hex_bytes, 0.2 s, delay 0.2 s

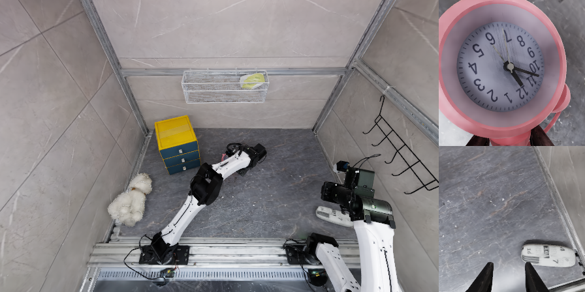R 424 647 324, 17 77 62, 97 0 -26, 33. L 108 840 559, -17 89 43, 63 -24 74, 38. Camera 875, -1 76 65, 100 1 0

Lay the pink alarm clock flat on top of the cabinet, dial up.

800800800800800800A4381B8127D97E87FD7EEFFF
